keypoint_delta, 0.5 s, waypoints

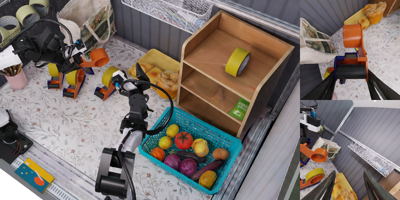R -77 918 804, -20 -24 95, 81 -58 2, 63. L -312 987 913, 48 74 47, 41 28 -87, 61. Camera 1248, 0 81 59, 100 1 0

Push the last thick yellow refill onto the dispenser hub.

R542488470553519521578547498 L508510487493457577530462498
